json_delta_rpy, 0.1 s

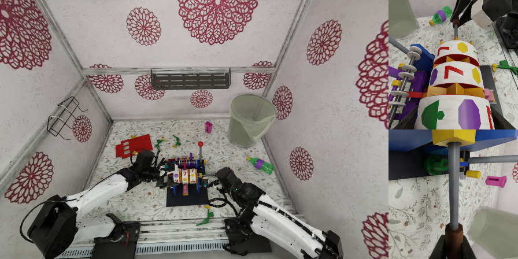R 210 -196 147, 71 13 -69, 70 -1 71, 17. L 209 27 161, 9 -86 -50, -99 -2 -14, 72. Camera -116 -46 884, 65 -3 -76, -4 -100 0

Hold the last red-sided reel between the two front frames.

{"right": {"grip": 0.15}, "left": {"position": {"x": -0.1, "y": -0.3, "z": -2.4}, "grip": 0.32}}
